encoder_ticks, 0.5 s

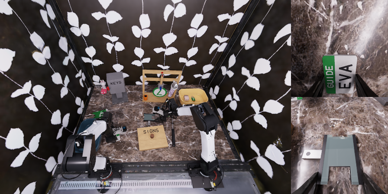R joints 22 123 69 -4 -48 -51, 376 -21 13, 5 82 -57, 100 -6 0, 69. L joints 1 79 37 -45 5 71, 205 289 15, 4 -9 -100, -95 -32 -1, 54. Camera -131 74 873, 64 -2 -77, -1 -100 1
2297,3452,2829,2004,1499,1464,69,2055,2945,2473,1537,2103,2856,54

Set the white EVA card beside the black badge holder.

2297,3452,2829,2004,1499,1464,58,2052,2943,2552,1450,2102,2853,41
